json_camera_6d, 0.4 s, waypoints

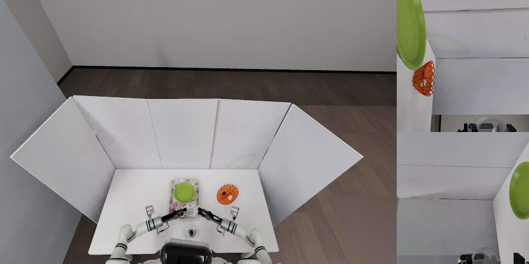R 13 477 1073, -90 -32 30, 1 66 75, 60. L -84 474 1070, 92 -25 29, 6 -65 -75, 43. Camera 1339, 3 -67 -74
{"right": {"position": [0.013, 0.477, 1.073], "rotation": [0.440, -0.673, 0.595, 0.007, 0.665, 0.747], "gripper": 0.060}, "left": {"position": [-0.084, 0.474, 1.070], "rotation": [-0.382, -0.712, 0.590, 0.057, -0.655, -0.754], "gripper": 0.043}}

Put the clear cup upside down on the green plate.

{"right": {"position": [0.052, 0.471, 1.114], "rotation": [0.316, -0.851, 0.419, 0.293, 0.508, 0.810], "gripper": 0.051}, "left": {"position": [-0.089, 0.453, 1.101], "rotation": [-0.185, -0.887, 0.424, 0.330, -0.462, -0.823], "gripper": 0.041}}
